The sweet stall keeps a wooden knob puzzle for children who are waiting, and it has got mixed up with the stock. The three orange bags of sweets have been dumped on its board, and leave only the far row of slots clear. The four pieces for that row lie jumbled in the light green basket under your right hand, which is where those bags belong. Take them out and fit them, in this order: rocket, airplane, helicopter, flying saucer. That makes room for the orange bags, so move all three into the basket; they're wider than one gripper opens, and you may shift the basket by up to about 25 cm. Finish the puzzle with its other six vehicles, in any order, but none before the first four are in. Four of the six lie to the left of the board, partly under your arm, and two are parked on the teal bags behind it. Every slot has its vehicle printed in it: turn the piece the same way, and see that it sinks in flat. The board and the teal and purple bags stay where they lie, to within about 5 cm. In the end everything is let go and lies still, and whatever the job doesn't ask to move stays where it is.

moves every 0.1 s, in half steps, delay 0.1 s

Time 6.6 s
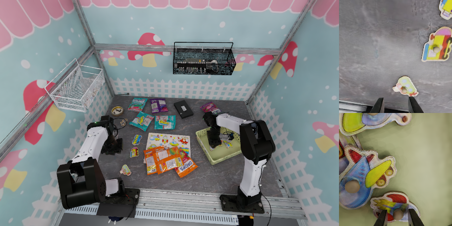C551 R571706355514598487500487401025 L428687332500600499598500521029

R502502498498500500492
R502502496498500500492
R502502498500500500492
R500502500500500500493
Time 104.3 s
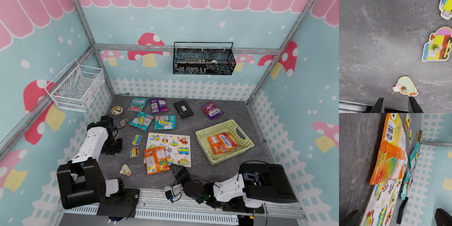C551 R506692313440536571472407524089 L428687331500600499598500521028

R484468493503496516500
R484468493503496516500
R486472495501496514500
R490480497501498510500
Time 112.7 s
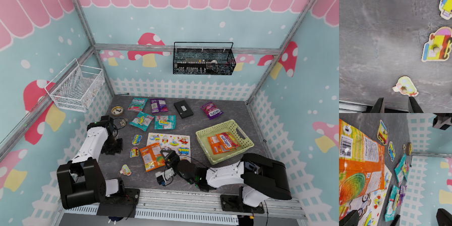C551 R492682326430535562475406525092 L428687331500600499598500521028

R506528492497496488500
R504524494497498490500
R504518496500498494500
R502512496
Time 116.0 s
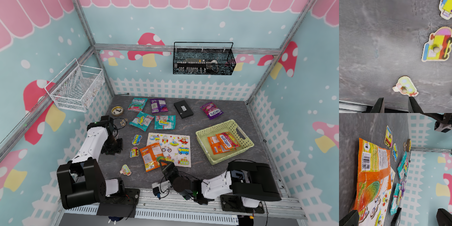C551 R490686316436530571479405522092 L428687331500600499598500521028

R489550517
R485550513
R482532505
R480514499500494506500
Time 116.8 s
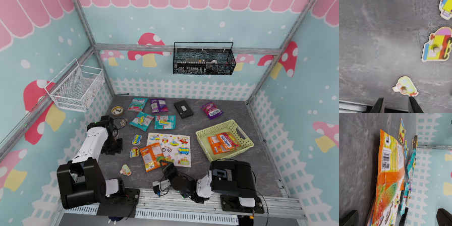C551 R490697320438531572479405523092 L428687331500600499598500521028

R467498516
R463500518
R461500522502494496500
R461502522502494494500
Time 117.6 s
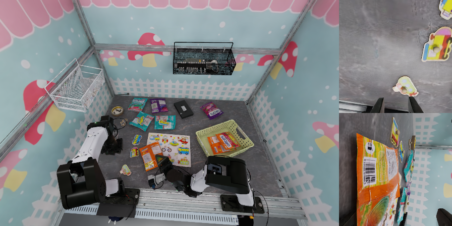C551 R484696327437530572482404523092 L428687331500600499598500521028

R488504499502494494500
R488504499502494494500
R488504499502494494494
R488504499502496494494
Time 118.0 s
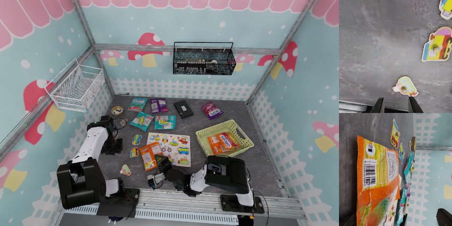C551 R483696327437530571481405523091 L428687331500600499598500521028

R490504499502496496488
R494500498500498498488
R496498498500498500488
R498496500500500502488
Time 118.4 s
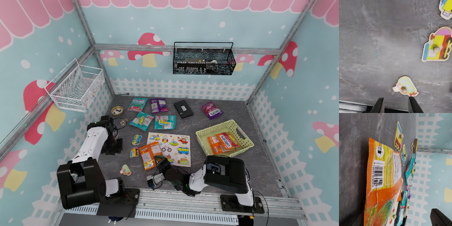C551 R482698327437532570477405523074 L428687331500600499598500521028

R498494500500500502488
R498492500500500502488
R498494500500500502488
R498494500500500502488
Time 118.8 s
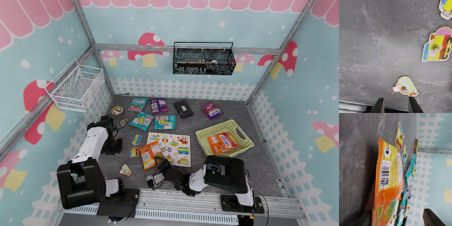C551 R482698327437532570477405523057 L428687331500600499598500521028

R498494500500500502488
R498494500500500502488
R498494500500500502488
R500494500500500502488
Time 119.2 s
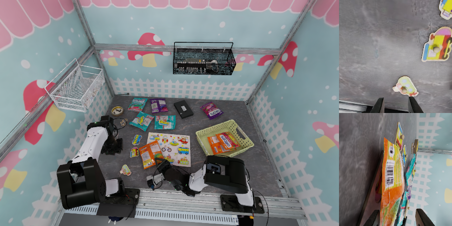C551 R482698327436532570477405523039 L428687331500600499598500521028

R500494500500500502488
R500496500500500502488
R500496500500500502488
R500496500500500502488
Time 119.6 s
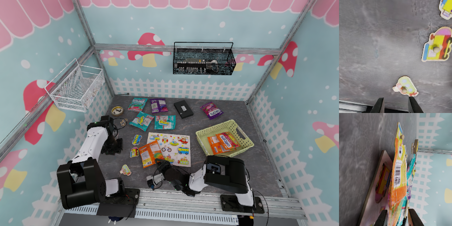C551 R482698327436532570477405523024 L428687331500600499598500521028

R500496500500500502488
R500496500500500502490
R500496500500500502492
R500496500500500502495
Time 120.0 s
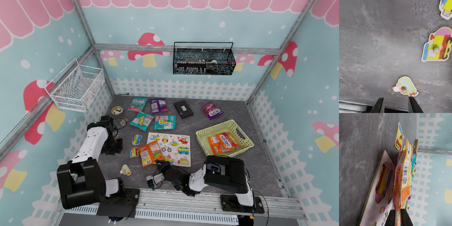C551 R482698326436532570477405523008 L428687331500600499598500521028

R500496500500500502495
R500498500500500502495
R500498500500500502495
hold
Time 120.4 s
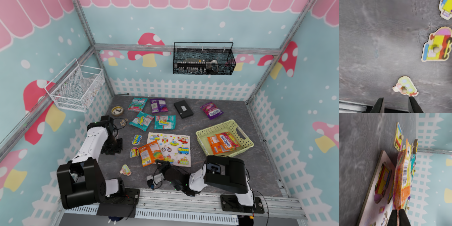C551 R482697327436532570478405522004 L428687331500600499598500521028

hold
R500486500500500500504
R500474500
R500458500
R500444500
R502450500
R502462500
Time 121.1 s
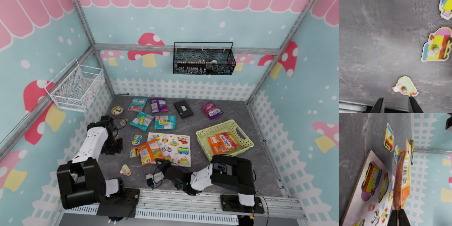C551 R482689326435530570480405522004 L428687331500600499598500521028

R500482502
R500496502
hold
R494494502
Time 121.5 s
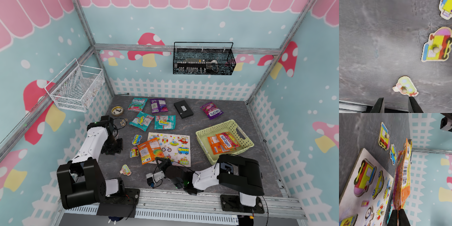C551 R482688326436532570477405523004 L428687331500600499598500521028

R494492502
R494490502
R494490502
R496490502
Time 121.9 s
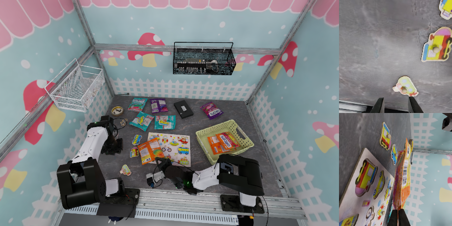C551 R482688326436532570477405523004 L428687331500600499598500521028

R498494502
R500496500
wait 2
R502466502
R502436502
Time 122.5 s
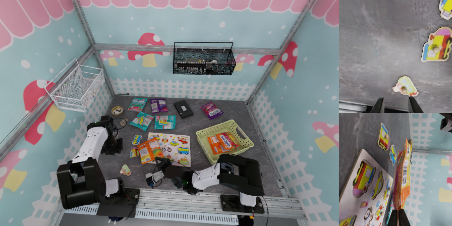C551 R482687326436532570477405523004 L428687331500600499598500521028

R520396507492508500500
R539376514482516497500
R581400523465532488500
R620440533451546479500
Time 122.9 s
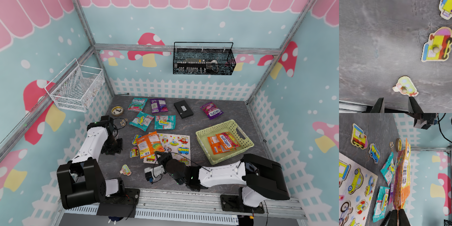C551 R483666328436530571484405526004 L428687331500600499598500521028

R650490536442558469500
R666520533438564461500
R674526528440572459500
R680516526446576463500
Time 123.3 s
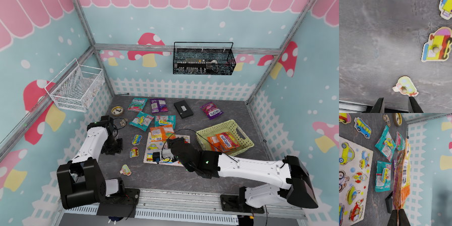C551 R503650336460552576494416554004 L428687331500600499598500521028

R686506524456582466500
R690502523462586466500
R691506521472590464500
R688508524480592461500
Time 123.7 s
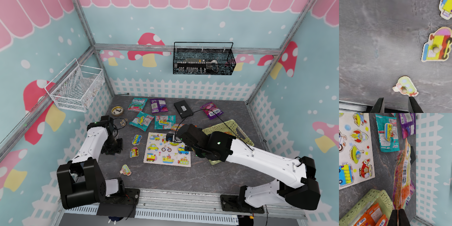C551 R524644342489566574512427567004 L428687331500600499598500521028

R686514522490592459500
R686510522498590456500
R684500524510588455500
R680492526518584455500
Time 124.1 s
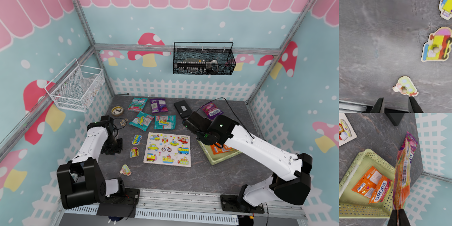C551 R549642348528569567536428559004 L428687331500600499598500521028

R660508523521572455500
R639526520524562457500
R597556509516540459500
R560578503508522465500
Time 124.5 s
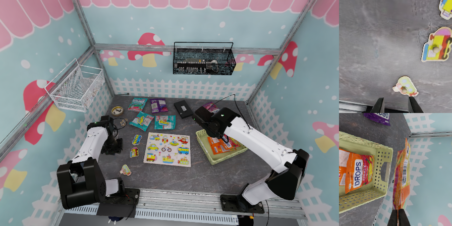C551 R572643353559558556547418534004 L428687331500600499598500521028

R528582502502508472500
R516580505501504478500
R512570503501502480500
R512568501499502478500
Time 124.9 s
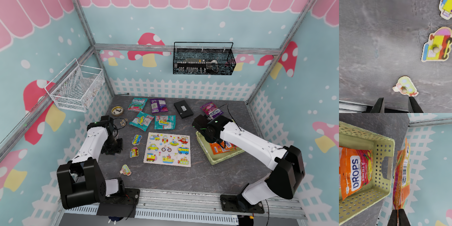C551 R575657353565553554546416528004 L428687331500600499598500521028

R512548499497500478500
R516528499495500476500
R518514497495500476500
R520510493493500476500
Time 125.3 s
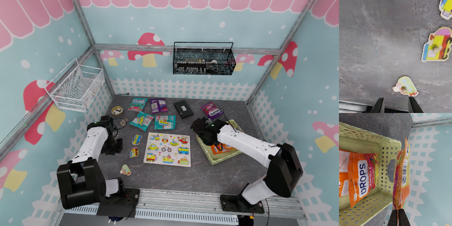C551 R575661354565553555547416526004 L428687331500600499598500521028

R522512491491500474500
R522512491491500474500
R519510489491500476500
R516504491493500482500
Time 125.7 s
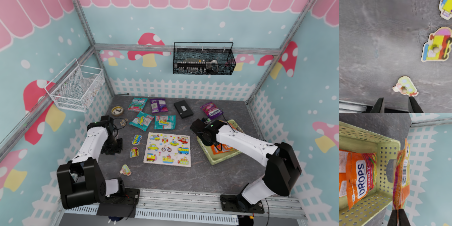C551 R576663354568550554542413527004 L428687331500600499598500521028

R512498493495500488500
R506496496498500494500
hold
hold
